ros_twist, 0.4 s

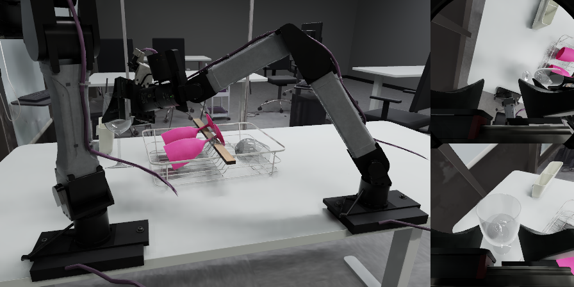R 272 271 186, 55 79 -25, 71 -61 -35, 77. L 243 456 326, 47 19 -86, 36 -93 -1, 87. Camera -539 190 401, 92 -21 -34, -22 -98 0

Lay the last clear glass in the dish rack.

right_twist: {linear: {x: 0.041, y: -0.097, z: 0.048}, angular: {x: 0.12, y: 0.61, z: -0.40}}
right_gripper: {position: 0.073}
left_twist: {linear: {x: 0.000, y: 0.000, z: 0.000}, angular: {x: 0.00, y: 0.00, z: 0.00}}
left_gripper: {position: 0.087}
